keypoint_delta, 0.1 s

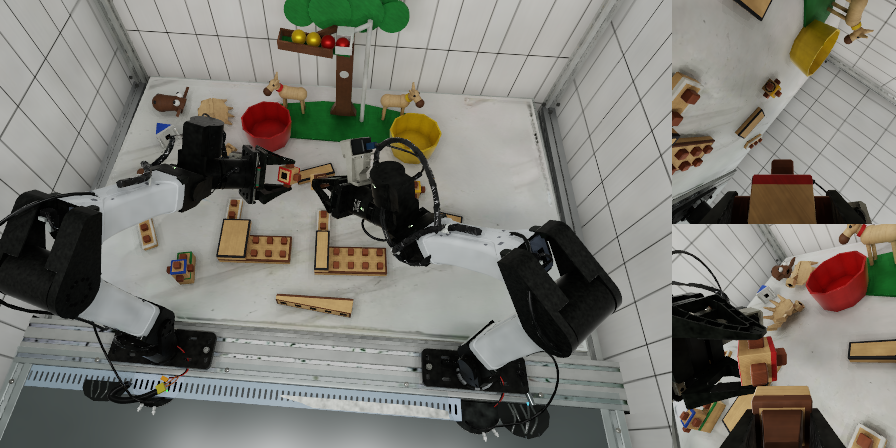R -22 672 458, -74 30 60, 65 55 53, 30. L -95 683 487, 85 43 30, 16 -76 63, 53. Camera 847, 1 88 48, 100 -1 0

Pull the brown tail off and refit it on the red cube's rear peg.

R495490502516509516476476484 L501498506490533480505470532
